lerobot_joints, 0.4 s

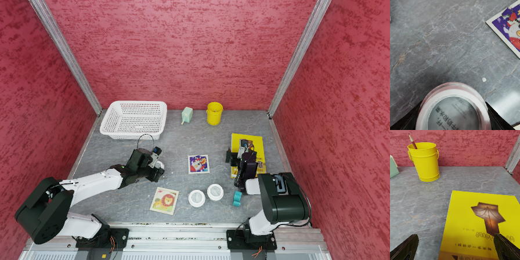R joints 3 90 19 51 5 0, 386 -295 85, 94 -3 -33, -2 -100 3, 93. L joints -33 81 37 -7 0 -1, 293 116 55, 52 -33 -79, -54 -84 0, 71. Camera -118 -66 866, 63 0 -78, 1 -100 1
{"right_j1.pos": 3.2, "right_j2.pos": 89.8, "right_j3.pos": 19.3, "right_j4.pos": 51.3, "right_j5.pos": 4.9, "right_j6.pos": 0.4, "right_grip.pos": 100, "left_j1.pos": -33.0, "left_j2.pos": 81.0, "left_j3.pos": 36.8, "left_j4.pos": -7.0, "left_j5.pos": 0.1, "left_j6.pos": -0.8, "left_grip.pos": 76}

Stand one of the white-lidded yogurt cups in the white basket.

{"right_j1.pos": 3.2, "right_j2.pos": 89.8, "right_j3.pos": 19.3, "right_j4.pos": 51.3, "right_j5.pos": 4.9, "right_j6.pos": 0.4, "right_grip.pos": 100, "left_j1.pos": -27.0, "left_j2.pos": 79.6, "left_j3.pos": 58.8, "left_j4.pos": -30.1, "left_j5.pos": 0.4, "left_j6.pos": -0.2, "left_grip.pos": 72}
